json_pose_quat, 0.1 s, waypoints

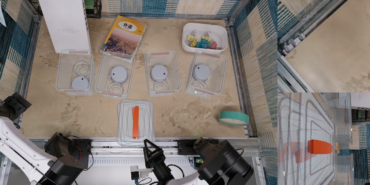R 1 -47 102, 82 50 -28, 32 1 95, 87. L 130 459 210, 27 31 -91, 76 -65 1, 87. Camera 1 3 877, 30 -2 -96, 0 -100 3
{"right": {"position": [0.001, -0.047, 0.102], "rotation": [0.250, 0.444, 0.664, 0.547], "gripper": 0.087}, "left": {"position": [0.130, 0.459, 0.210], "rotation": [0.085, -0.887, -0.410, -0.192], "gripper": 0.087}}

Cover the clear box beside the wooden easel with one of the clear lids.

{"right": {"position": [0.004, -0.044, 0.103], "rotation": [0.236, 0.448, 0.661, 0.553], "gripper": 0.089}, "left": {"rotation": [0.085, -0.887, -0.409, -0.194], "gripper": 0.086}}
